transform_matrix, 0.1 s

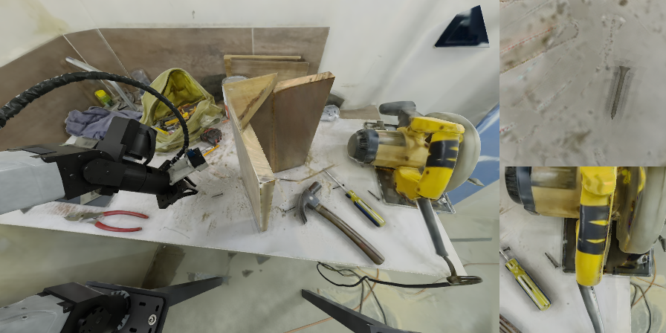R 279 -356 314, 46 1 -89, 0 -100 -1, 93. L 275 210 61, 27 -39 -88, -81 -58 1, 17. Camera 112 12 457, 53 11 -84, 11 -99 -6
right matrix: 0.888 0.003 0.460 0.279 -0.002 -1.000 0.010 -0.356 0.460 -0.010 -0.888 0.314; gripper: 0.093
left matrix: 0.515 -0.815 0.266 0.275 -0.714 -0.579 -0.393 0.210 0.474 0.012 -0.880 0.061; gripper: 0.017

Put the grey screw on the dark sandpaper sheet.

right matrix: 0.888 0.003 0.461 0.279 -0.002 -1.000 0.011 -0.356 0.461 -0.010 -0.888 0.314
left matrix: 0.322 -0.931 0.171 0.273 -0.809 -0.365 -0.460 0.192 0.491 0.009 -0.871 0.069; gripper: 0.018
